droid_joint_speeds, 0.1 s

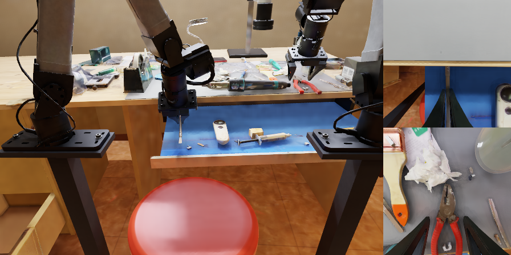R joints 2 106 63 -29 1 3, 387 -300 22, 30 -1 -95, -2 -100 0, 60. L joints -57 108 42 -10 -21 -60, 218 81 -49, 42 0 -91, 9 -100 4, 9. Camera -414 1 270, 88 7 -48, 6 -100 -3

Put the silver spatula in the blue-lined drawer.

[0.00, 0.00, 0.00, 0.00, 0.00, 0.00, 0.33, 0.01, 0.01, 0.00, 0.00, 0.00, 0.01, 1.00]
